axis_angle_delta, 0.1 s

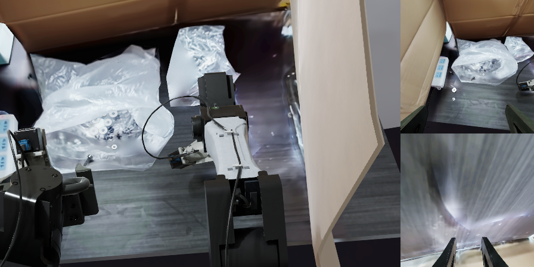R 393 -220 58, 26 -25 -93, 96 12 23, 33. L 278 93 305, 83 1 -56, 0 -100 -3, 92. Camera -93 -66 1059, 47 -8 -88, -18 -98 0

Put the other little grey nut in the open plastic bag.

right position: 3.6 -7.0 -1.3; rotation: -0.65 0.71 -0.28 10.7; gripper: 3.4
left position: 0.0 0.0 0.0
